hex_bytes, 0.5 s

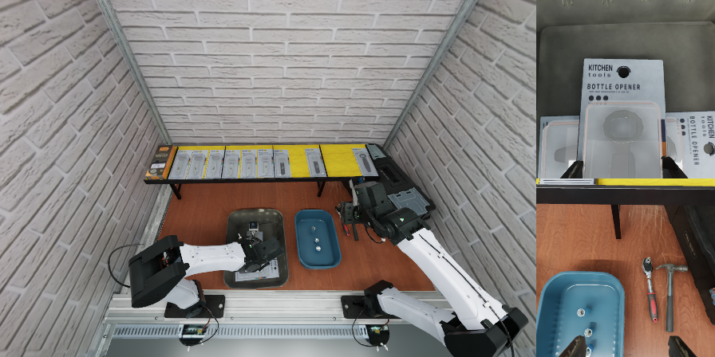R 289 649 392, -3 75 66, 100 -1 5, 60. L -48 838 315, -3 85 53, 100 3 1, 49. Camera 886, 1 78 63, 100 -1 0

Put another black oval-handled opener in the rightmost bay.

8008008008008008005237A37F687B8047FC7FD789
